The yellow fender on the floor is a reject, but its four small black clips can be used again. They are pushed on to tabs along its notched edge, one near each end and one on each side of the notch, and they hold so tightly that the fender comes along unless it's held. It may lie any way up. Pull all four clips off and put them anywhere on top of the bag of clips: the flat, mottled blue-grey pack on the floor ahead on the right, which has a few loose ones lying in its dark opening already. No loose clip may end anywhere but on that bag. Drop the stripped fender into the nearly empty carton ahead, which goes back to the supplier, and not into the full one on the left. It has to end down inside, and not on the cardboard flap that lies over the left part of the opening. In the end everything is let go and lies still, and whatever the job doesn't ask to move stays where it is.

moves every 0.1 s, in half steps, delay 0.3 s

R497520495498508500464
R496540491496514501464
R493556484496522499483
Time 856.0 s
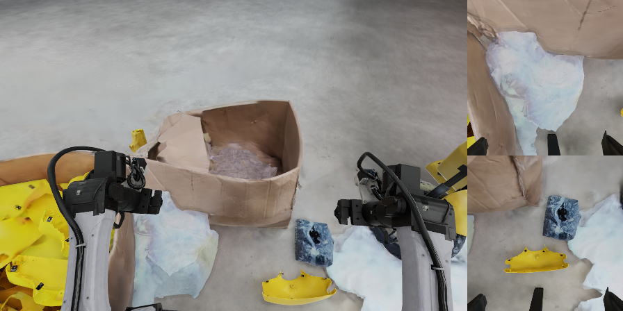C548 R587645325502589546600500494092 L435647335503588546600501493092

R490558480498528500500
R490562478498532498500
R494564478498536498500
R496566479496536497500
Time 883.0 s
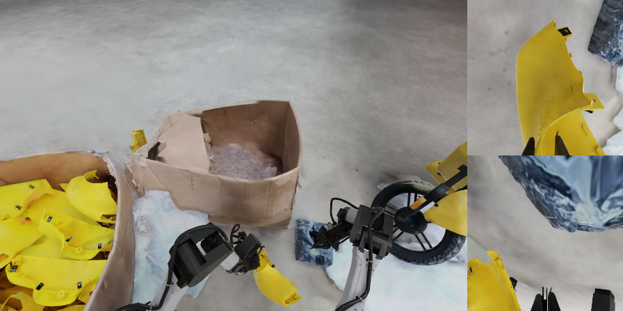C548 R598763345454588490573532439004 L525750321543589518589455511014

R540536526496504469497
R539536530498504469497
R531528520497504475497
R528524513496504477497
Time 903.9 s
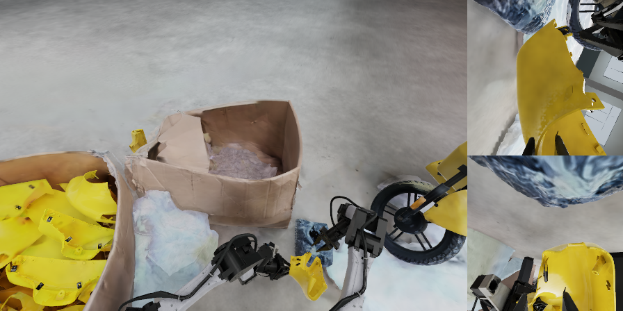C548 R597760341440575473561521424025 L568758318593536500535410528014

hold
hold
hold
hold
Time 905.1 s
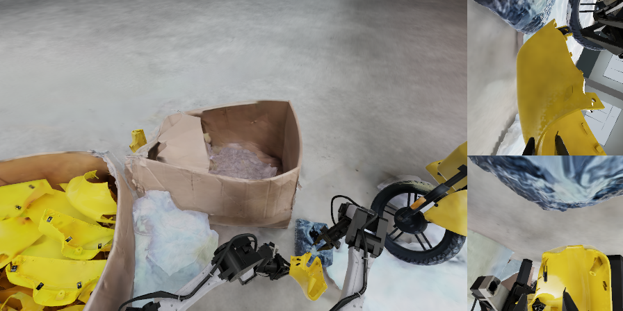C548 R598760342442577474562522424025 L568758318593536500535410528014

R473524483493502503500
R472520485493502503500
R474516487493502503500
R474512487493500503500
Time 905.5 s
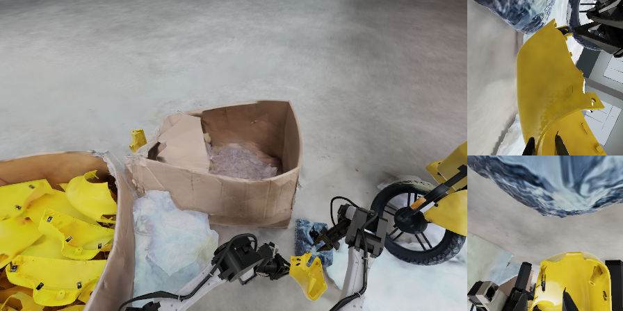C548 R597762341442577475562522425025 L568758318593536500535410528014

R476512487495500503500
R476512487495500503500
R476510487495500503500
R481506494
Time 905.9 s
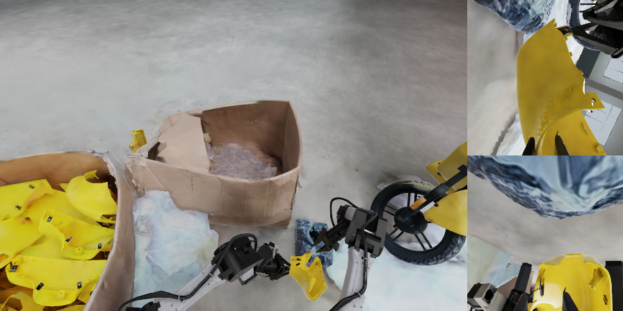C548 R597763341442578475562522424025 L568758318593536500535410528014

R488504498
R494502499
R498502498
hold
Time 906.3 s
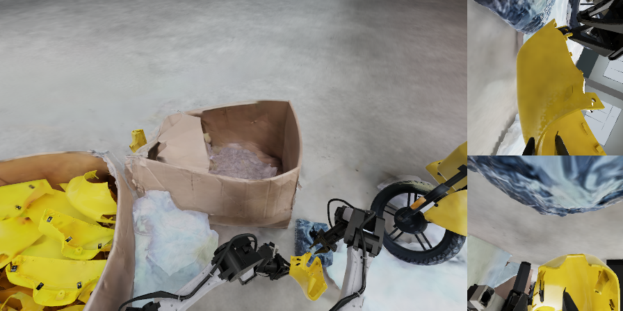C548 R594764340442577473562521424025 L568758318593536500535410528014

hold
hold
R500502500500500500490
R500502500500500500490
R500502500498500500485
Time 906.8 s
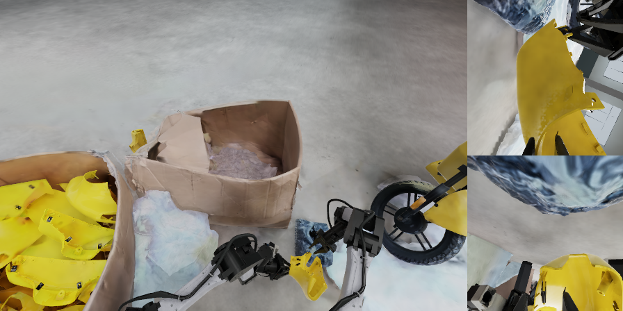C548 R594764340441576473561521424025 L568758318593536500535410528014

R500502500500500500487
R500502500500500500492
hold
hold
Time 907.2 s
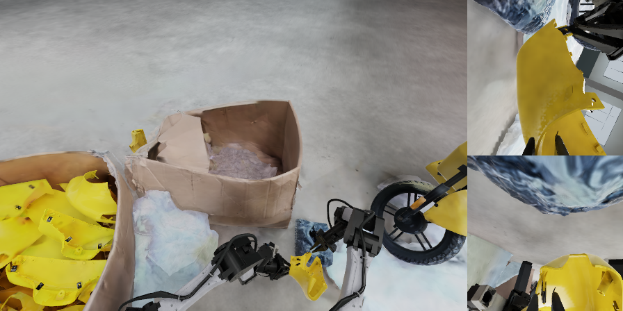C548 R594764340441576474561521424000 L568758318593536500535410528014

R506494501500500500526
R511486504500500500526
R521474508500500500516
R532466516
R530476516
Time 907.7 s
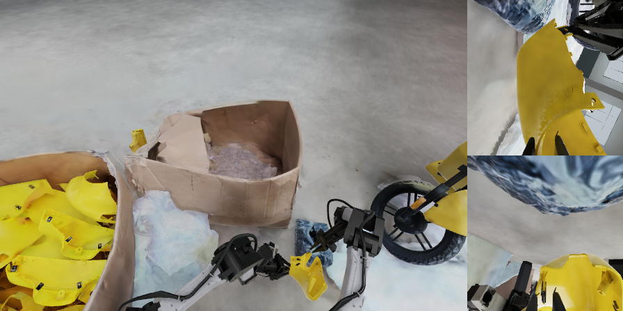C548 R594764339441576473561521424025 L568758318593536500535410528014

R524488511
R518494501
R514496501
R514496501
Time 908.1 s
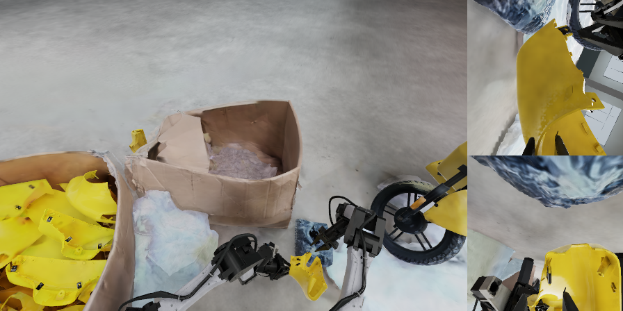C548 R596760341440576473561521423026 L568758318593536500535410528014

R514496501
R514496501
R510498500
R506498499
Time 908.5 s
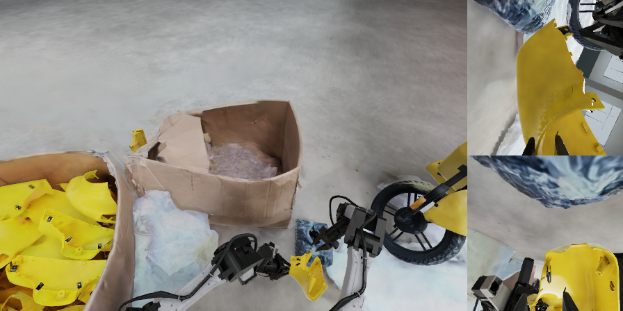C548 R596760341440576473561521423026 L568758318593536500535410528014

hold
hold
hold
hold
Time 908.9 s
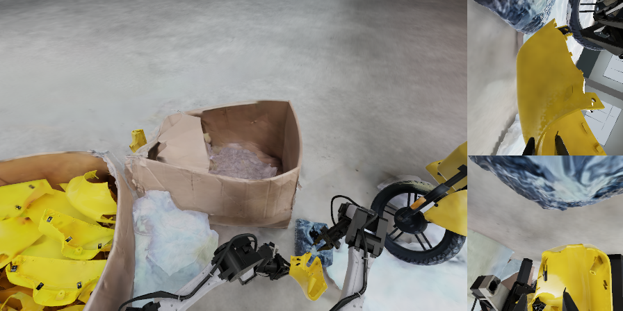C548 R597760341441576473562521424026 L568758318593536500535410528014

R491508496
R481514490
R474518487
R470514484
R477506492
R478504496
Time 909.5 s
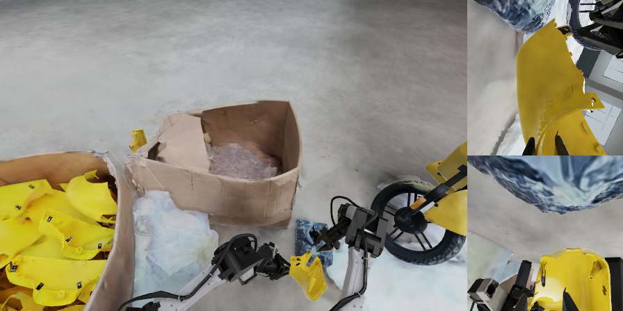C548 R597762340441577474562521424026 L568758318593536500535410528014

R478504500
R474508499
R472508497
R470508496
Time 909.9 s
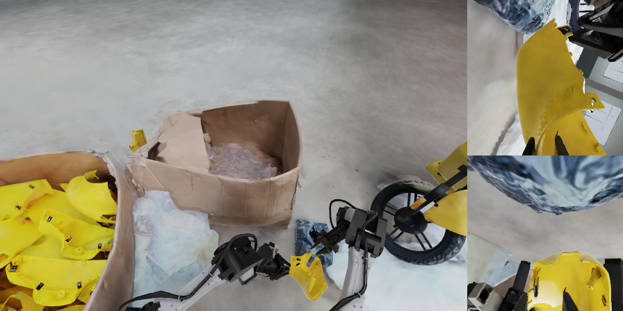C548 R596764339441577474562521424026 L568758318593536500535410528014

R474504497
R478502500
R480500500
R480500500
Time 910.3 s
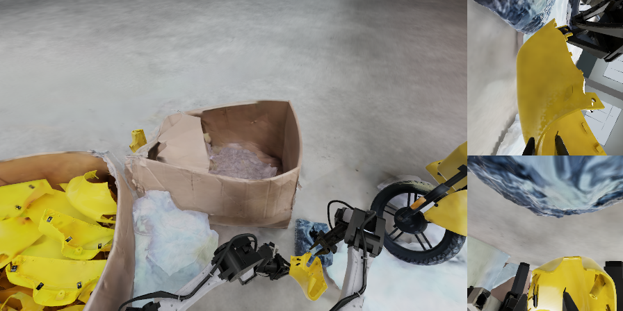C548 R594766338442577473562521425026 L568758318593536500535410528014

R480500498
R480500498
R484498501
R491496504
R497496504
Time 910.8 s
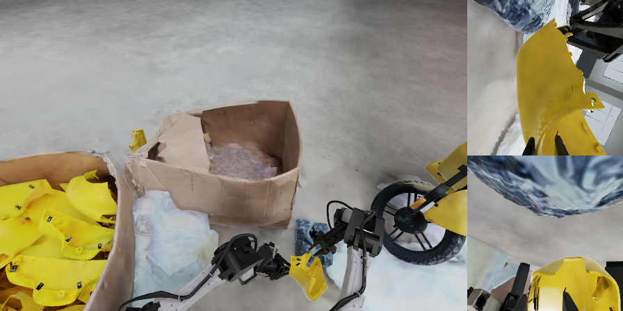C548 R593766338442577473562521424026 L568758318593536500535410528014

hold
hold
hold
hold
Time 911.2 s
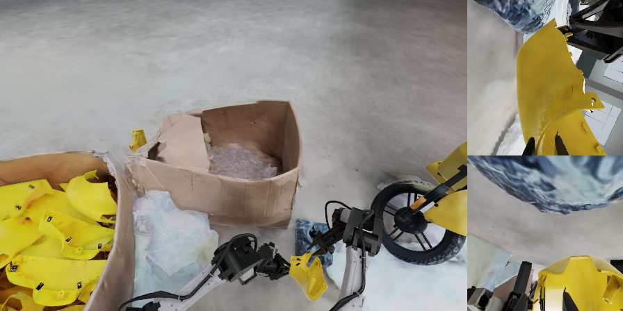C548 R592766338441576473561521424026 L568758318593536500535410528014

R500502498500500500490
R500502498500500500490
R500500498500500500485
R502500500500500500487
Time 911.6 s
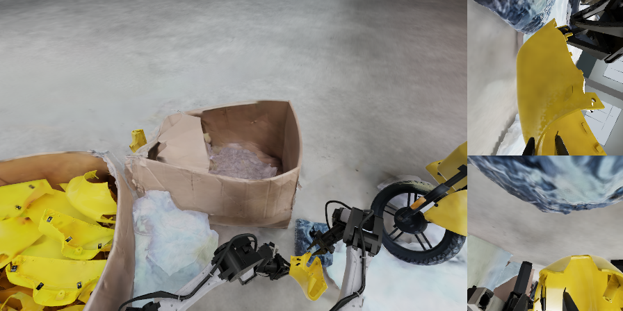C548 R592766338441576474561521424024 L568758318593536500535410528014

R502500500500500500491
hold
hold
R506498503
